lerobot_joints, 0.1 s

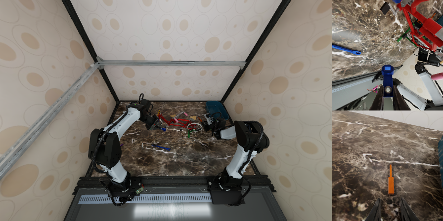R joints -6 114 41 39 -23 -19, 450 -290 27, 80 30 -52, 38 -92 6, 29. L joints -18 100 83 -62 42 -54, 308 91 180, -7 -68 -73, 56 -63 54, 14. Camera -55 63 793, 65 -1 -76, -1 -100 1
{"right_j1.pos": -6.2, "right_j2.pos": 114.2, "right_j3.pos": 40.8, "right_j4.pos": 39.5, "right_j5.pos": -22.7, "right_j6.pos": -19.0, "right_grip.pos": 31, "left_j1.pos": -17.5, "left_j2.pos": 100.4, "left_j3.pos": 82.9, "left_j4.pos": -61.7, "left_j5.pos": 41.9, "left_j6.pos": -54.0, "left_grip.pos": 15}

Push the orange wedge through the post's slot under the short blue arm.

{"right_j1.pos": -5.5, "right_j2.pos": 117.0, "right_j3.pos": 43.2, "right_j4.pos": 40.3, "right_j5.pos": -21.6, "right_j6.pos": -17.2, "right_grip.pos": 31, "left_j1.pos": -17.5, "left_j2.pos": 100.4, "left_j3.pos": 82.9, "left_j4.pos": -61.7, "left_j5.pos": 41.9, "left_j6.pos": -54.0, "left_grip.pos": 0}
